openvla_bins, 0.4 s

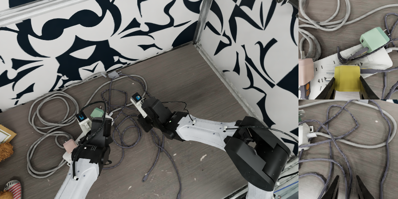R -30 64 806, -46 -8 88, 71 -62 32, 30. L -215 141 740, -37 -6 93, 82 -50 29, 42. Camera 776, -1 -47 -88

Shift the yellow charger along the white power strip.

128 128 128 128 128 128 80 128 128 128 128 128 128 0
